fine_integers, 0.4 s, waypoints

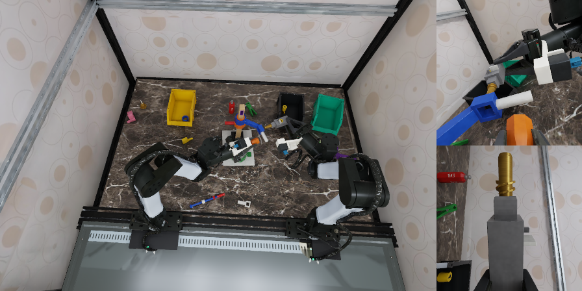R 379 -197 188, 77 64 2, 0 -2 100, 24. L 280 -56 186, 43 -90 -2, -85 -40 -34, 23. Camera -156 48 978, 46 3 -89, 5 -100 0
37875,-19696,18789,8042,16801,17147,2393,28013,-5576,18583,14285,-12910,17490,2290

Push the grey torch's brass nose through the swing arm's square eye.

37434,-19222,18939,7995,16699,17008,0,28753,-6923,19188,14029,-12770,17582,1842
